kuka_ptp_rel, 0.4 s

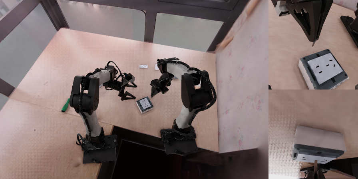R joints 8 99 66 -71 -30 58, 233 -112 82, -28 47 -83, -82 -57 -5, 5. L joints -15 109 64 -51 67 78, 259 0 104, -27 -88 -38, -95 17 27, 94. Camera -142 23 865, 48 -3 -88, -10 -99 -2

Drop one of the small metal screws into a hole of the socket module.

R: PTP_REL {A1 0.13, A2 0.20, A3 0.26, A4 -0.23, A5 -0.04, A6 -0.04}
R: GRIP(0.0)
L: PTP_REL {A1 -0.03, A2 -0.01, A3 -0.03, A4 0.08, A5 0.00, A6 -0.17}
L: GRIP(94.0)
